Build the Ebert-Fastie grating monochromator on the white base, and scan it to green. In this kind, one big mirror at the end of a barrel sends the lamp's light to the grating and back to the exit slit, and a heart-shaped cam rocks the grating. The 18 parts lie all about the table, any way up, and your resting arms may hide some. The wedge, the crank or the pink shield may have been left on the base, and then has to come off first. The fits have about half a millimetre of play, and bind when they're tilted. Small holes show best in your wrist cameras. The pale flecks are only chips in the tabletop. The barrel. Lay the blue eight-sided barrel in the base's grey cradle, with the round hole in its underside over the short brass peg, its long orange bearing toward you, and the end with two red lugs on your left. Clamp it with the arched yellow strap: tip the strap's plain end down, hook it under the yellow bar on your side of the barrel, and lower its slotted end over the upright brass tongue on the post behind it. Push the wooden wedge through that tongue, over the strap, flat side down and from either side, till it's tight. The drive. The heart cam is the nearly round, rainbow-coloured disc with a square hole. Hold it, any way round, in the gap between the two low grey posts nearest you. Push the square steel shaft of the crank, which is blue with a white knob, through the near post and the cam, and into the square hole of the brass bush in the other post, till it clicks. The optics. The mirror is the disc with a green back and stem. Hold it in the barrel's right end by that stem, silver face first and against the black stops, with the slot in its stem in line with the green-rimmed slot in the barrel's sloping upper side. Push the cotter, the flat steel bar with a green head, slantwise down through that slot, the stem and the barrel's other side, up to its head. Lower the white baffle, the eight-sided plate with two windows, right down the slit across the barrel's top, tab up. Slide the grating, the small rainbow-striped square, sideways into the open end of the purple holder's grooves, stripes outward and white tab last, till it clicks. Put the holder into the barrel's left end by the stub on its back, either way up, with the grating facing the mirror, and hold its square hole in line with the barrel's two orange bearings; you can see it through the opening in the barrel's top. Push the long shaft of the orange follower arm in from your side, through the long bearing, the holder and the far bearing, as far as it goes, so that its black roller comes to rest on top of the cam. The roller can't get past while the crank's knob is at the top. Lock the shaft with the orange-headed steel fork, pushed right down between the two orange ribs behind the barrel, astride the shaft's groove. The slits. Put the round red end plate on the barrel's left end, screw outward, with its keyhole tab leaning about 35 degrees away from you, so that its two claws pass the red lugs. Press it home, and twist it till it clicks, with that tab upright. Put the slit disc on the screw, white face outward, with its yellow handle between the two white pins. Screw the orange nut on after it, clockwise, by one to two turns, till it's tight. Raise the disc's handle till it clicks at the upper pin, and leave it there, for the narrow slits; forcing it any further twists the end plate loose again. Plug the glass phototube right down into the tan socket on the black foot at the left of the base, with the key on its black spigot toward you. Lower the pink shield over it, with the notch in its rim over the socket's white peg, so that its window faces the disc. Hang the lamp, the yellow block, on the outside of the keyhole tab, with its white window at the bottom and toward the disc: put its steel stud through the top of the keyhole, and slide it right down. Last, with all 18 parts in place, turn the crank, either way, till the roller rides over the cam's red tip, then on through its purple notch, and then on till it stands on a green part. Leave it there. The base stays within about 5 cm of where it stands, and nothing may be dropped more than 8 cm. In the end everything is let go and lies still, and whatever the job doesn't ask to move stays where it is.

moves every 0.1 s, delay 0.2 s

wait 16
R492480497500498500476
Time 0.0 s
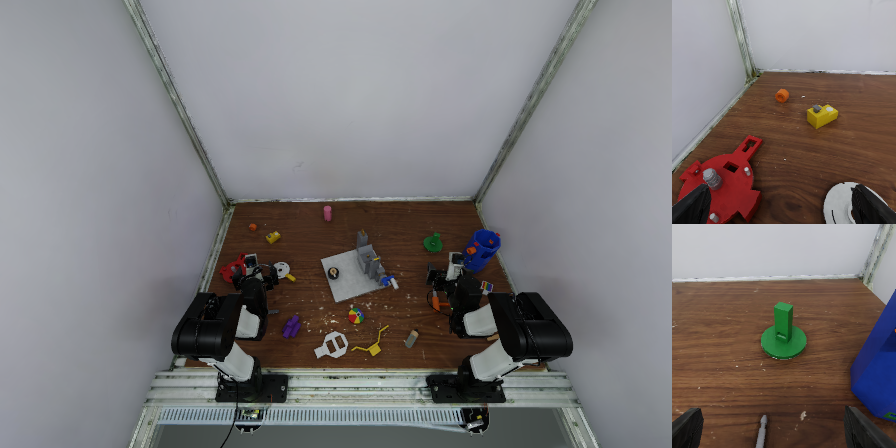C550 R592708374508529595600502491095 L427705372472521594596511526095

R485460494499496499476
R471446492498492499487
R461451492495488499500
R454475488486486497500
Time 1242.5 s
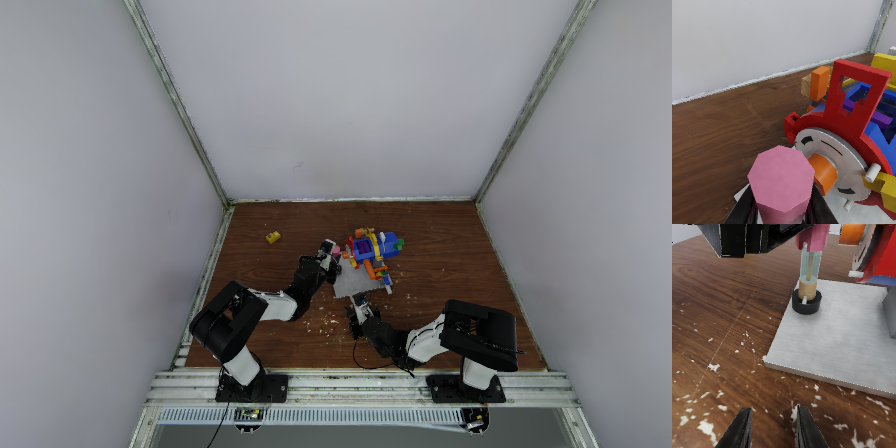C550 R508716339455540580588503548032 L498697378545525585588504452033

L499506499
L499507500
L499505500
L499503500
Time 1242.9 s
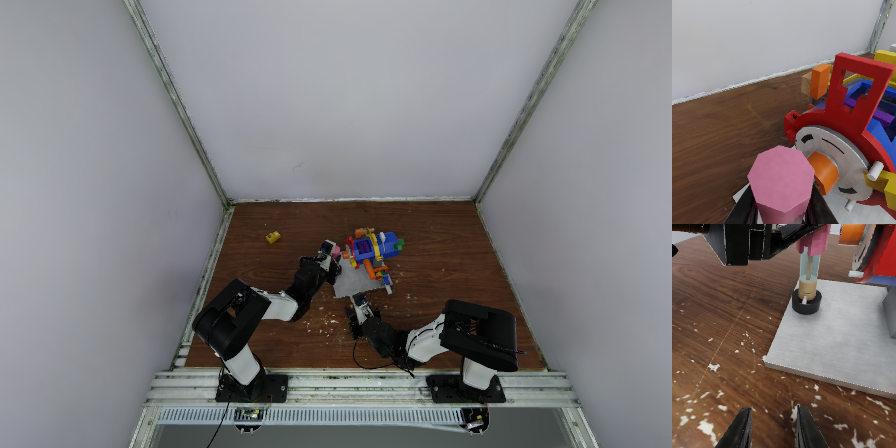C550 R508716339455540580588503548032 L498698378546524586588504452033

hold
hold
hold
hold
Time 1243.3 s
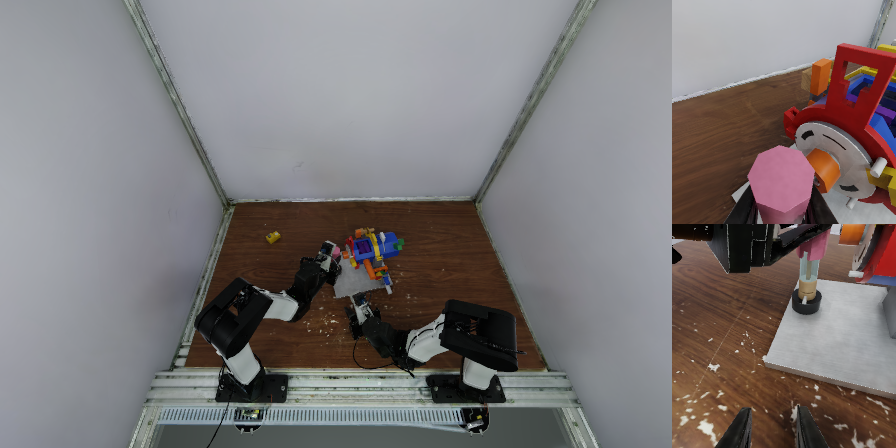C550 R508716339455540580588503548032 L498699378546525586588504452033

hold
hold
L499506499
L500511499499499500490
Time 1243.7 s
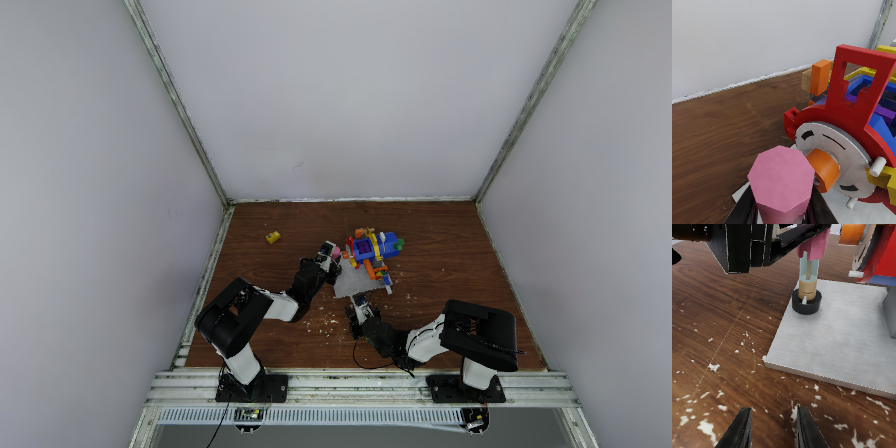C550 R508716339455540580588503548032 L498699378546524586588504452033

L500516499
L500516500
L500514500
L499515500
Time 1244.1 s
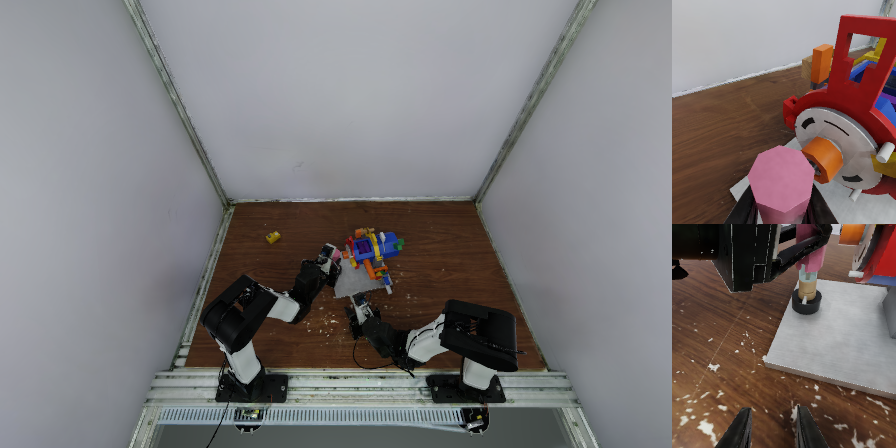C550 R508716339455540580588503548032 L498703378545525586588505452033

L499515501
L498512501
L498510501
L497511501
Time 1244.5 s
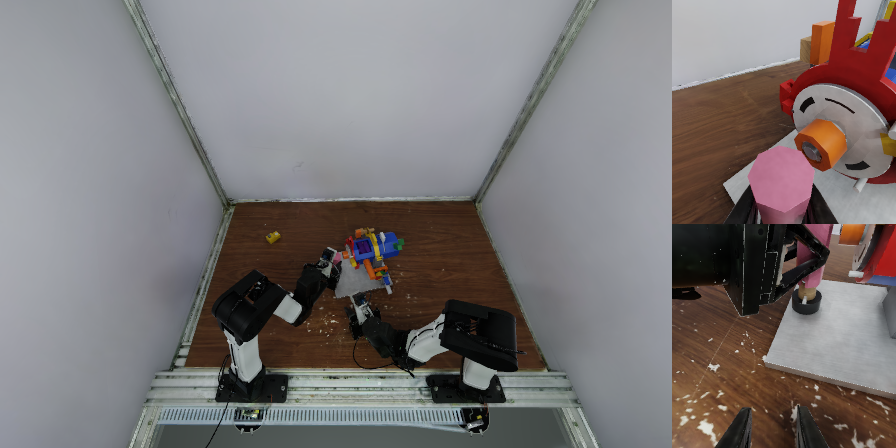C550 R508716339455540580588503548032 L498707377546524586588505452033

L497513501
L497516501
L498518501496499501490
L498518501495500502490
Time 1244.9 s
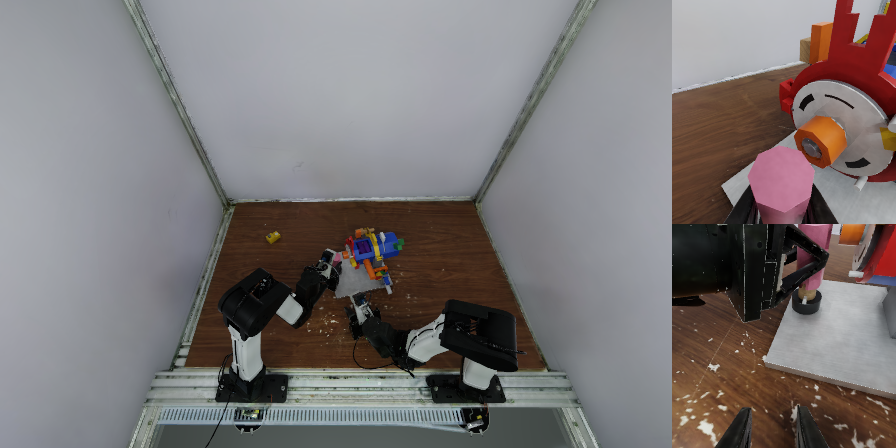C550 R508716339455540580588503548032 L498708377546521586588504452033

L498517501495500502490
L499516500495500502490
L499510500496500501490
L499507501496500501490
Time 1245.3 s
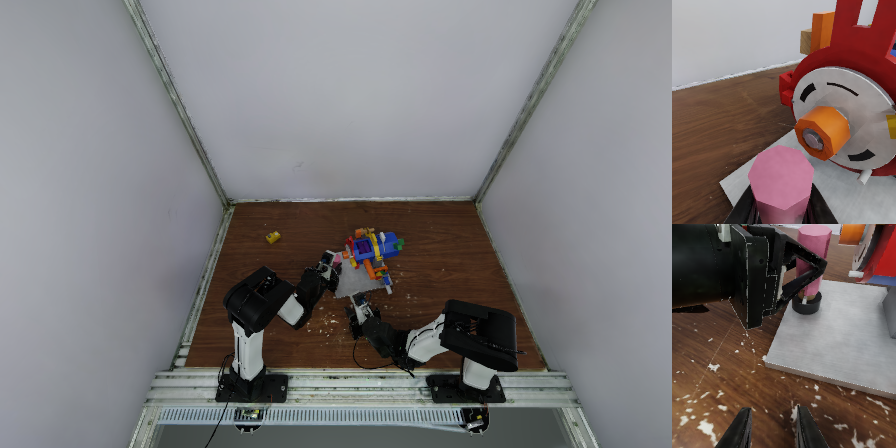C550 R508716339455540580588503548032 L498710377546521586588504452033

L499507501496500501490
L499508501496500501490
L499507501496500501490
L499507501496500501490
L499507501496500501490
L499508501496500501490
L499507501496500501490
L499507501496500501490
L499507501497500501490
L499506501495505501490
L499505501494509500490
L498505501494506500490
L499505499494501500490
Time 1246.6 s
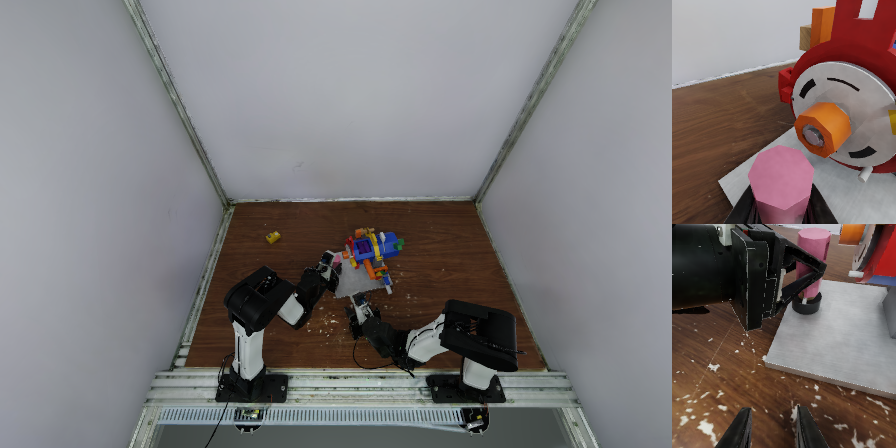C550 R508716339455540580588503548032 L498710377548522585587503450033

L499506499495494501490
L499506500495489501490
L497507501496486501490
L497507501496487501490
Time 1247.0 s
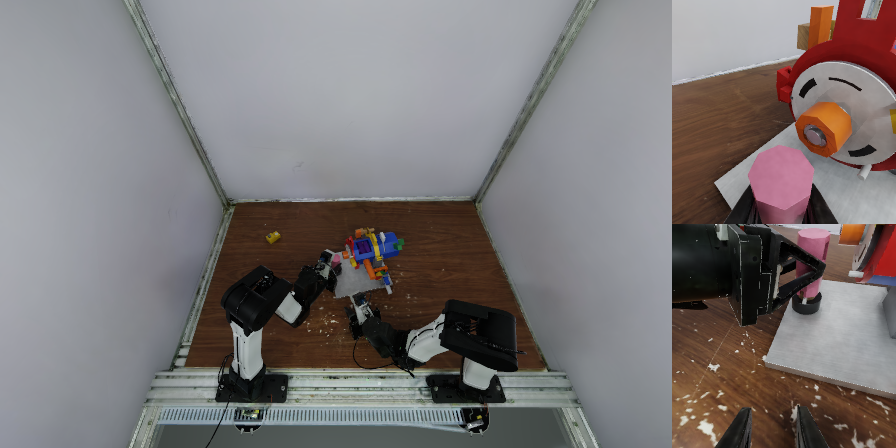C550 R508716339455540580588503548032 L498710377549523584586502449033

L496509501496496501490
L497511501496504501490
L498510501496506501490
L498510500496504501490
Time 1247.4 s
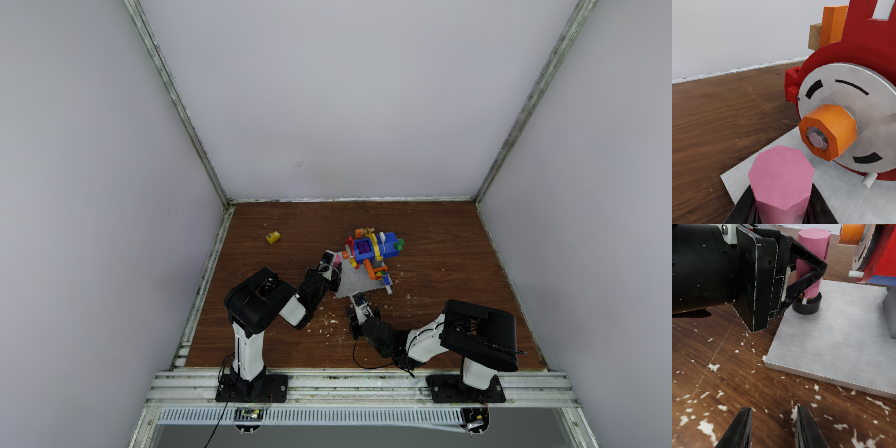C550 R508716339455540580588503548032 L498710377542523588590502456033

L499510499497502502490
L499510499497501502490
L498510499497501502490
L498510499497501502490
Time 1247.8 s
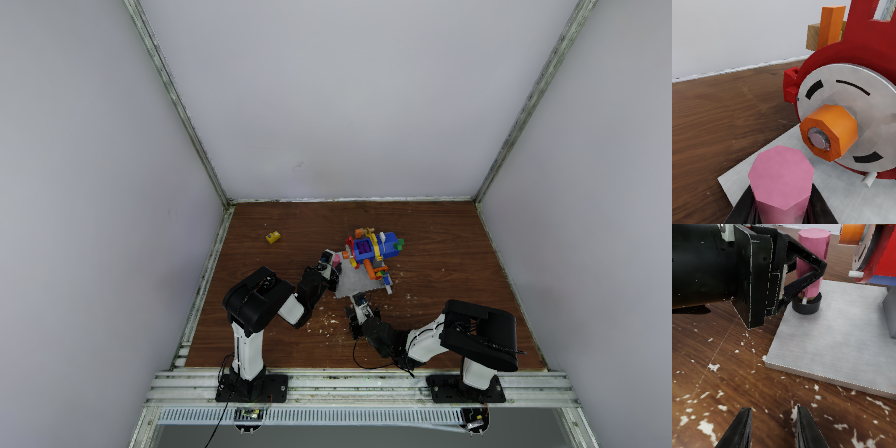C550 R508716339455540580588503548032 L498710378545523586589500454033

L498510499497501502490
L498510499497501502490
L498510499497501502490
L498510499497501502490
L499510499497500502490
L499509499497500502490
L498509499497500502490
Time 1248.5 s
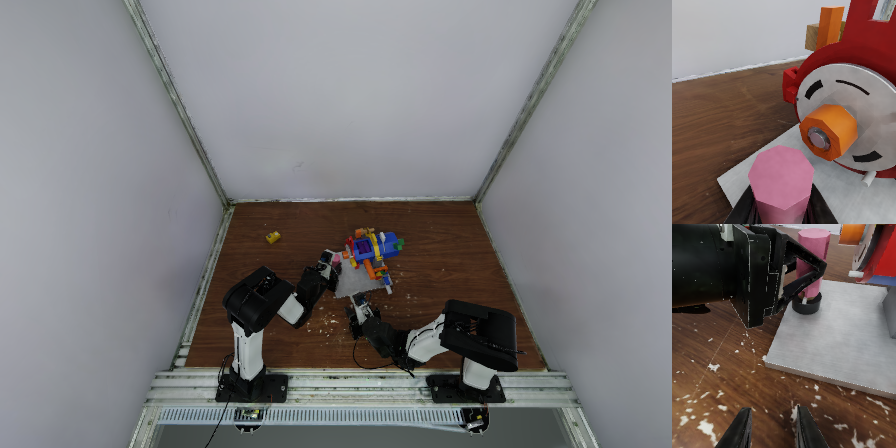C550 R508716339455540580588503548032 L498710378546523586588500453033

L499508499497495502490
L499506499497490502490
L499505499497488502490
L497504500497487502490
L497505500497496501490
L497505500497504501490
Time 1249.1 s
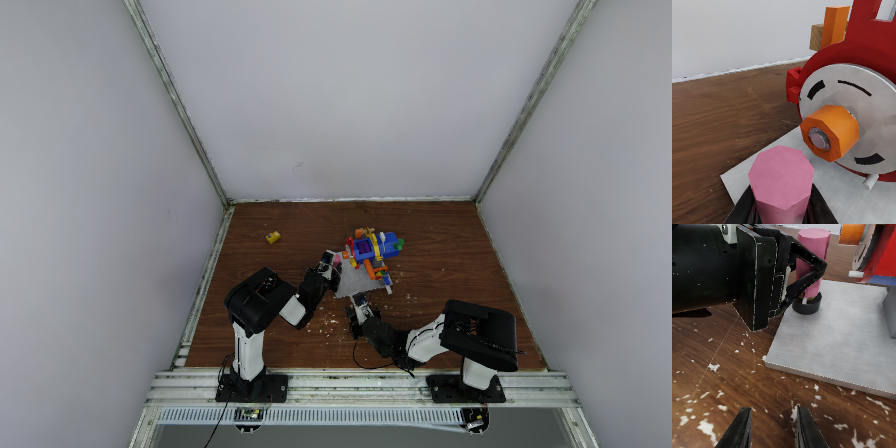C550 R508716339455540580588503548032 L498710378541523588591501458033

L499505499497511501490
L499506499497515502490
L500506498498517503490
L501506498498517503490
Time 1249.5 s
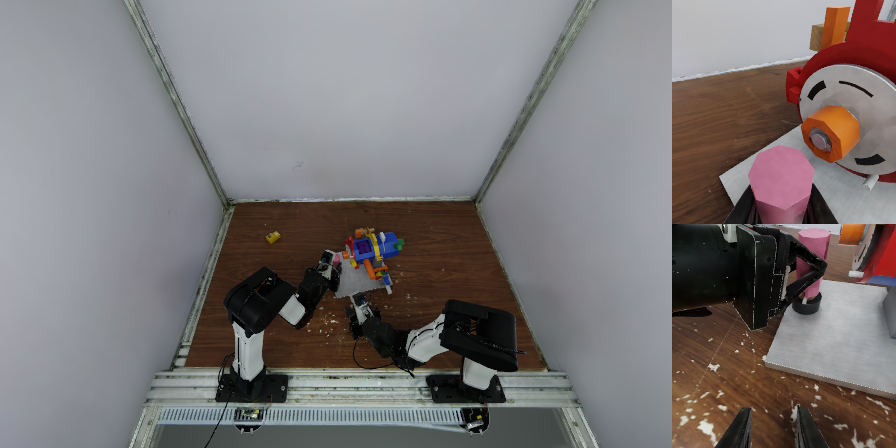C550 R508716339455540580588503548032 L498710378544523587589500454033

L501507498498509503490
L501508498498501503490
L500509498498493503490
L499510499497487502490
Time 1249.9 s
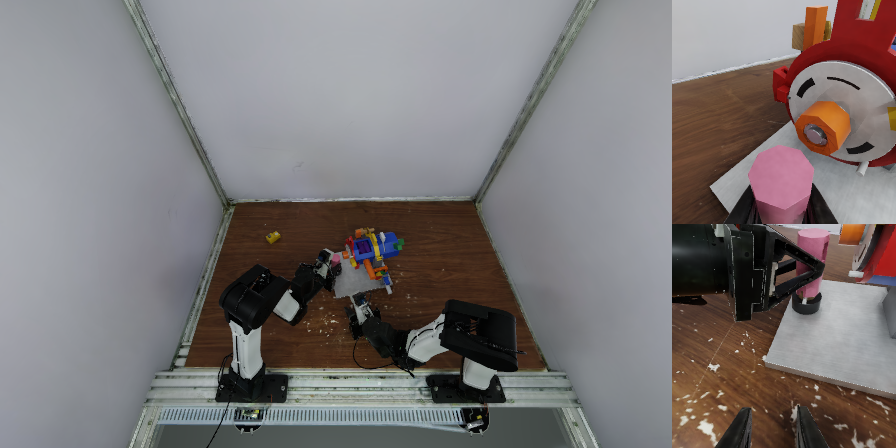C550 R508716339455540580588503548032 L498710378556523580582500442033

L497510500497488502490
L497510500497491502490
L497510500496495501490
L497510500496496501490
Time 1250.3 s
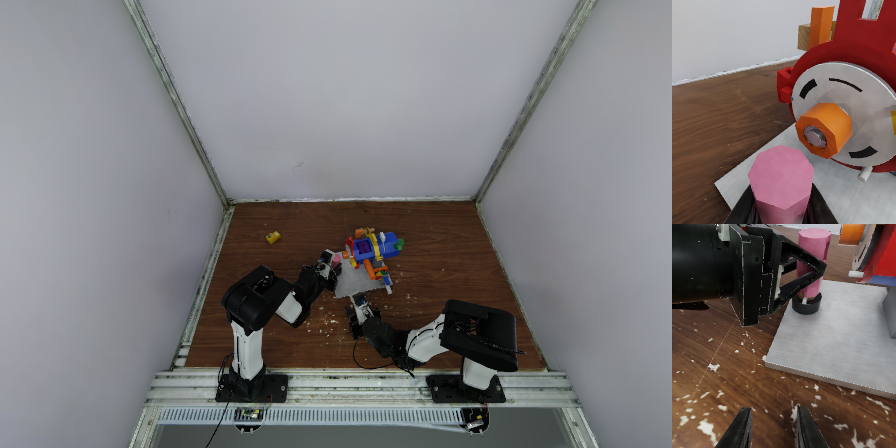C550 R508716339455540580588503548032 L498710378550522584586502449033

L497510500496497501490
L497510500496497501490
L497510500496497501490
L498510499496497502490
L498510499496497502490
L498510500496497502490
L497510500496497502490
L497510500496497502490
L497510500496497502490
L498509499496502502490
L498508499496507502490
L500507498496512502490
L500505498497515503490
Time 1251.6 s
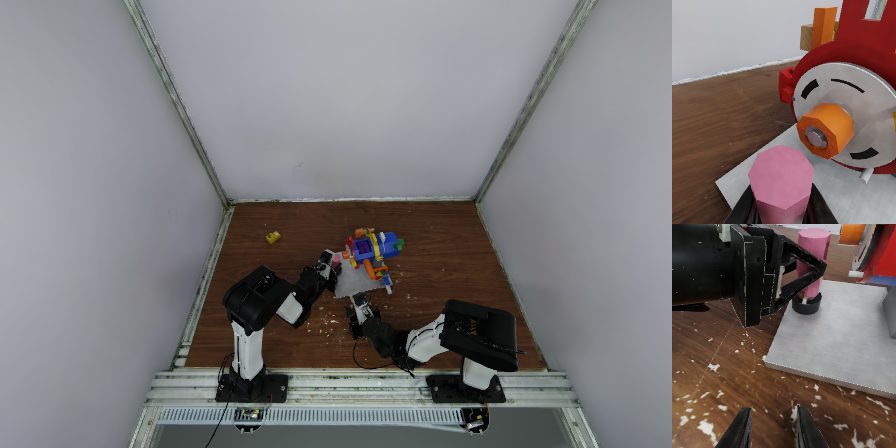C550 R508716339455540580588503548031 L498710378549522584586501449033

L501505497497512503490
L501504497497507504490
L501505497497499503490
L500505498497492503490
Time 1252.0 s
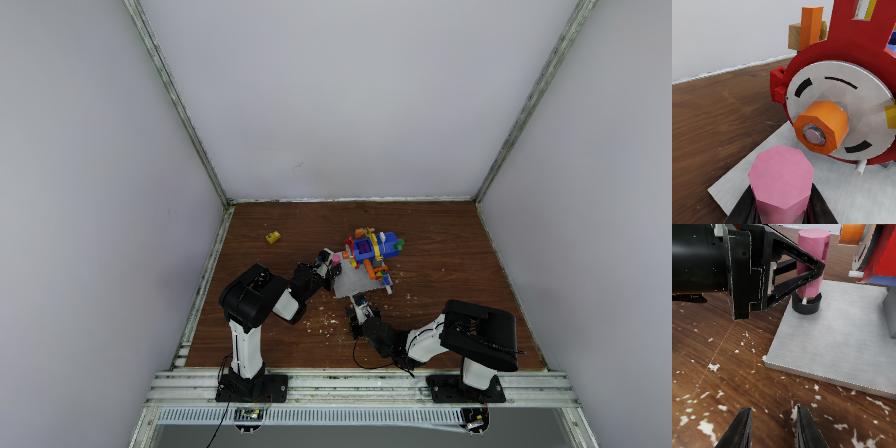C550 R508716339455540580588503548031 L498710378559522578580500440033

L499505498497487502490
L498506499497484502490
L497506499497482501490
L497506499496482501490
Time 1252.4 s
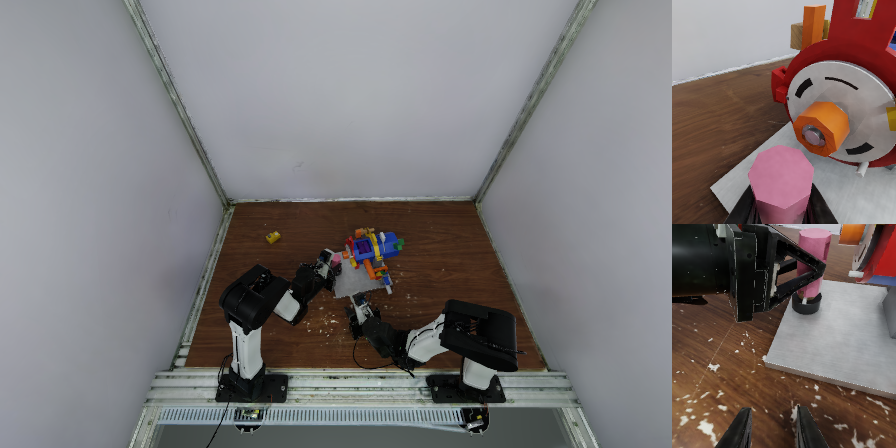C550 R508716339455540580588503548031 L498710378554523581583501444033

L497506500496482500490
L496506500496482500490
L496507500496487500490
L497507499497492500490
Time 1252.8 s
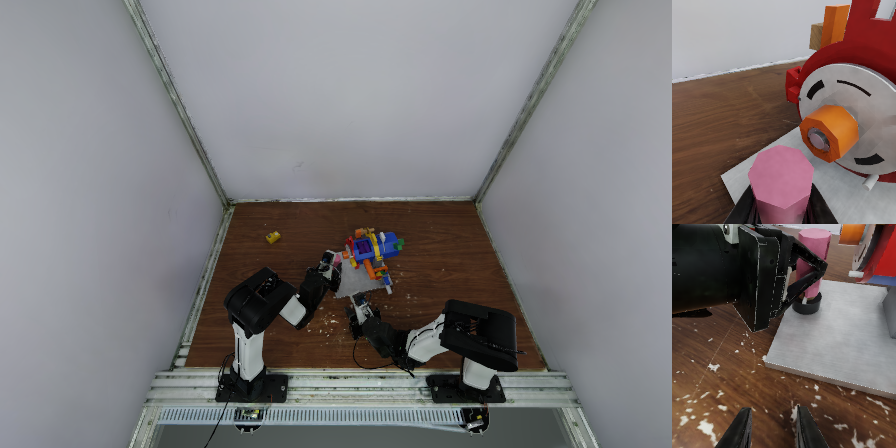C550 R508716339455540580588503548031 L498710378539523589591502459033

L498507499497500500490
L498508499498506501490
L499509498498512501490
L500509498498515502490
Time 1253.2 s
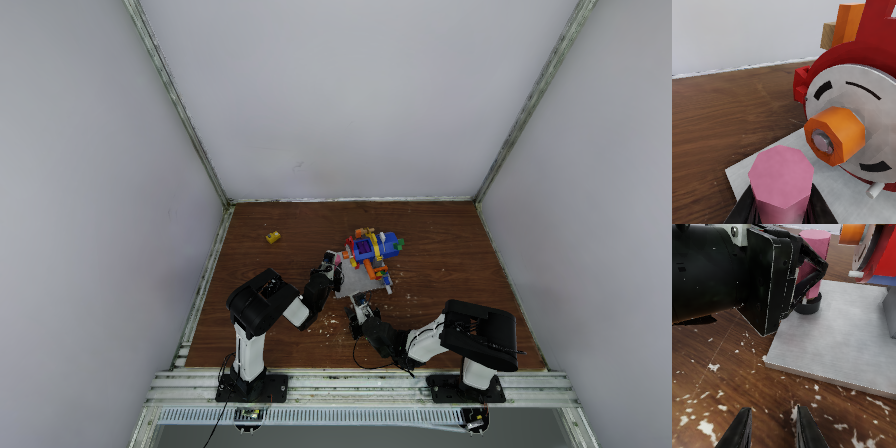C550 R508716339455540580588503548031 L498711378534524591593501464033

L500509497498512503490
L501509497498509504490
L501510497498505504490
L501510497498503504490
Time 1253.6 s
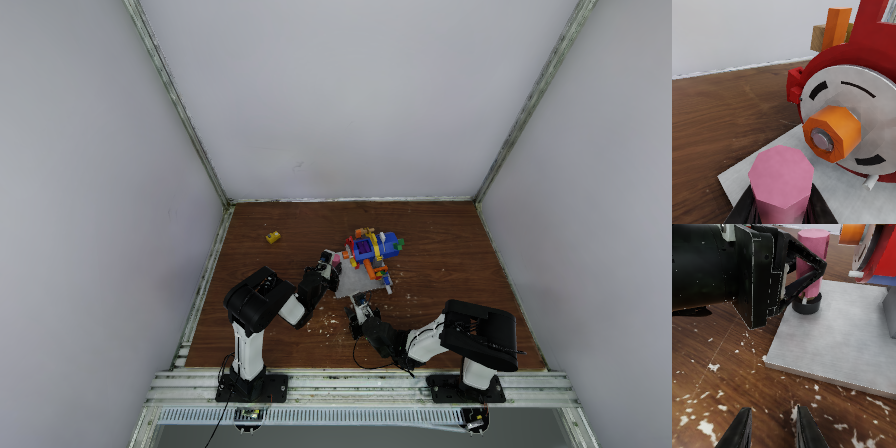C550 R508716339455540580588503548031 L498710378544523587589498455033

L500510498498502504490
L500510498498502504490
L500510498498502504490
L499510498497502503490
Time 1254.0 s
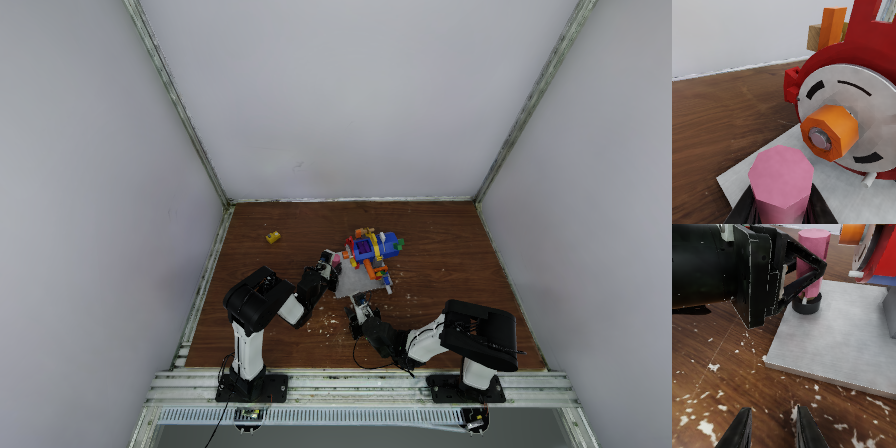C550 R508716339455540580588503548031 L498710378546523586588499453033

L499510498497501503490
L499510498497501503490
L499510498497501503490
L499510498497501503490
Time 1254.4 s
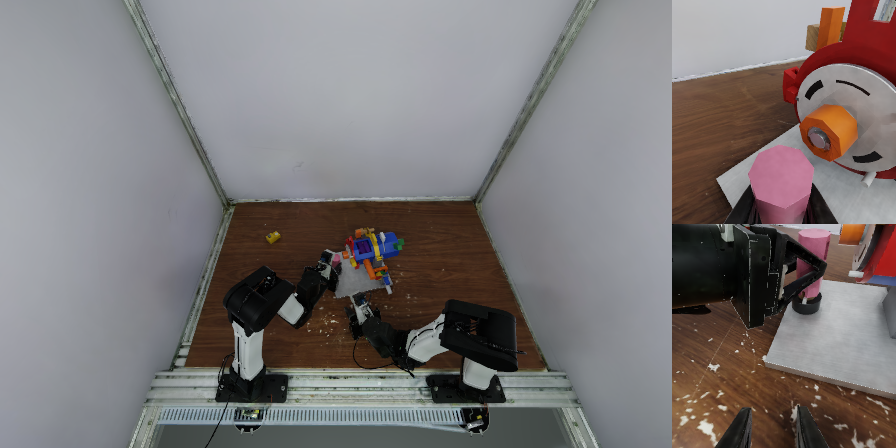C550 R508716339455540580588503548031 L498710378546523586588500453033

L499510498497501503490
L499509498497496503490
L499508498497491503490
L499507498497487502490
L497506499497483502490
L497505500497482501490
L497504500497482500490
L496503500497492500490
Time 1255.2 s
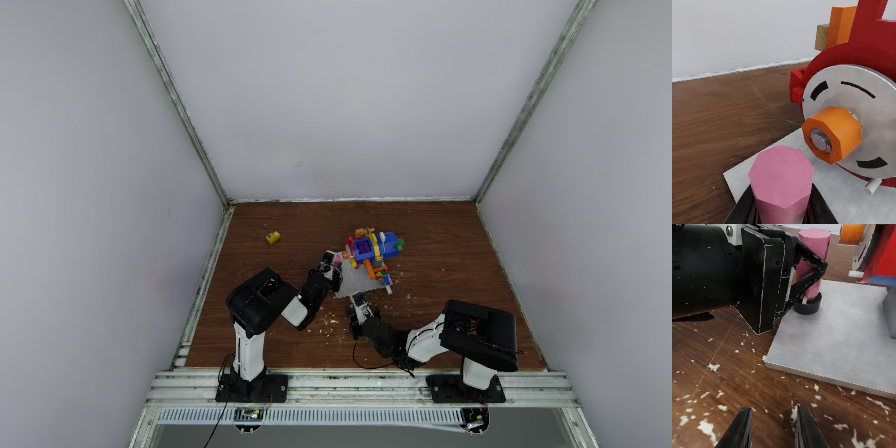C550 R508716339455540580588503548031 L498711378536523590593502463033

L496502499498501500490
L497502499498509500490
L499502498499514500490
L499502498499517501490
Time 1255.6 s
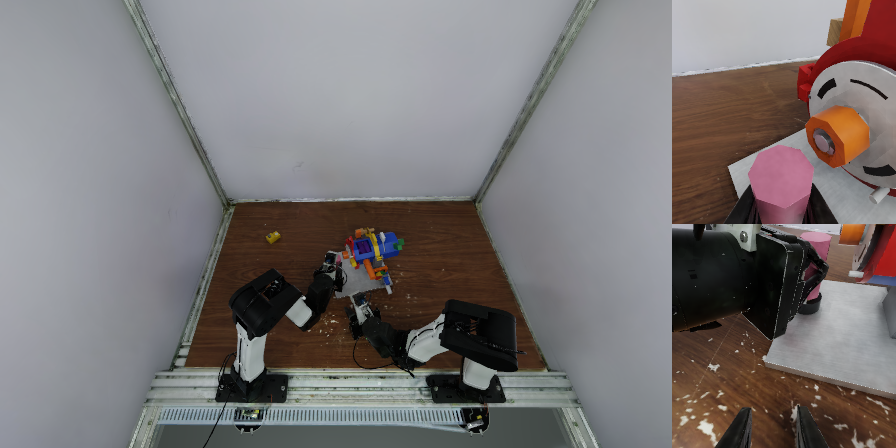C550 R508716339455540580588503548031 L498711378529524592595501469033

L499502497499518503490
L500502495500519504490
L500503495501519504490
L500503495501520505490
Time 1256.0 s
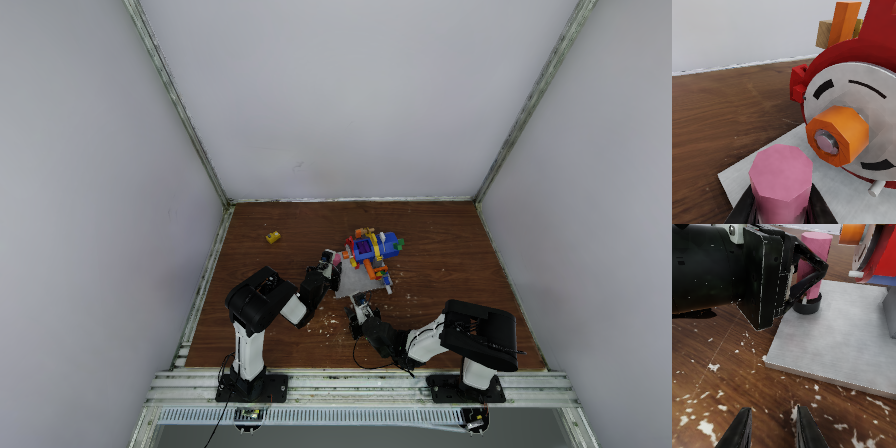C550 R508716339455540580588503548031 L498711378543524587590497456032

L500503495501520505490
L500503495501519505490
L500503495502519505490
L499504496502509505490
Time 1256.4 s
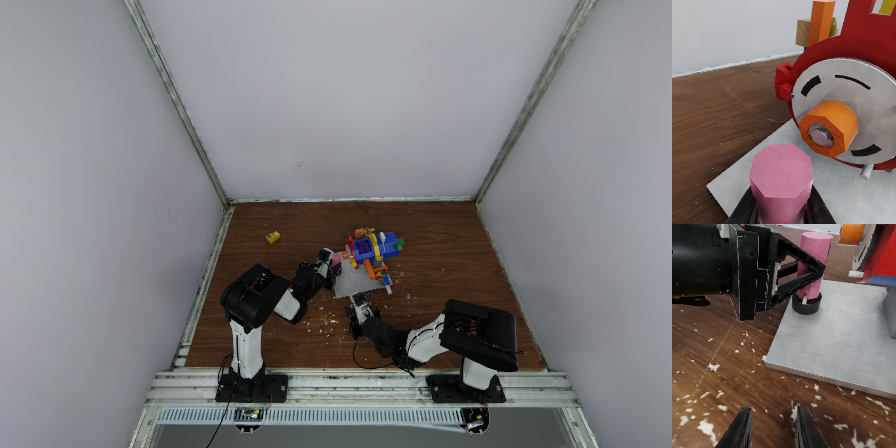C550 R508716339455540580588503548031 L498711378558524578581496441031

L500505496502501505490
L501505495502493505490
L500506495502489505490
L499506496501485504490
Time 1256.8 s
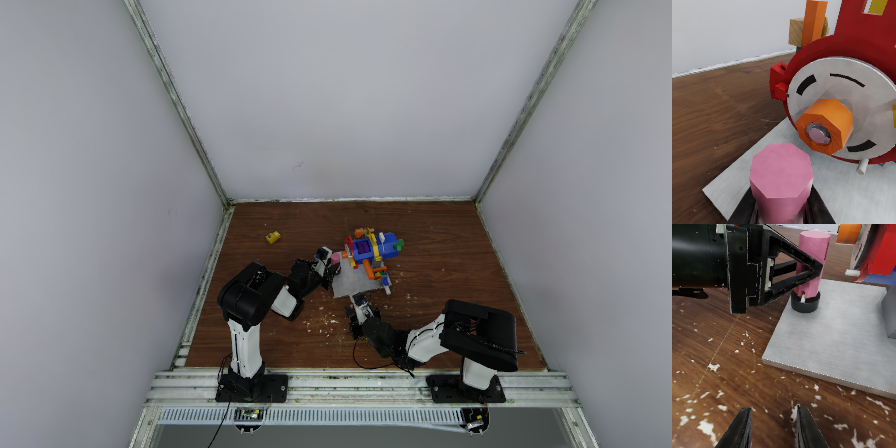C550 R508716339455540580588503548031 L497711379562524575578497437030

L498506497499484502490
L497505497499488501490
L497504497498492500490
L498505497498496499490
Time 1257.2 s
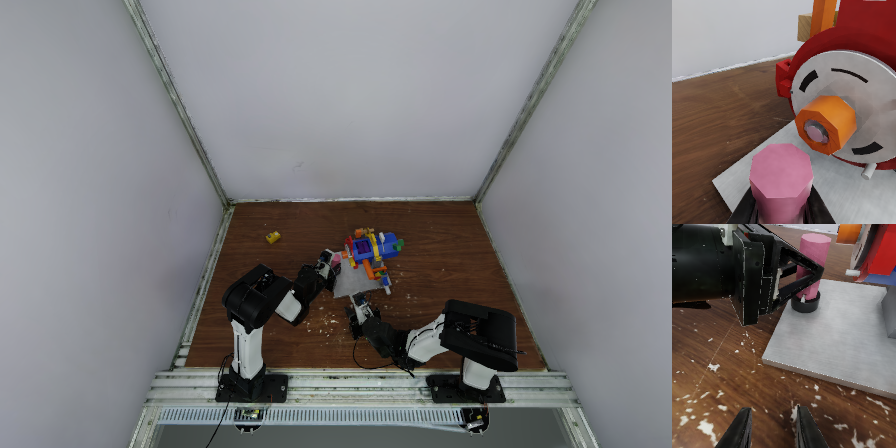C550 R508716339455540580588503548031 L498712378551524583585502447030

L498505497498496499490
L499504497498497499490
L499504497497497499490
L498504497497497499490
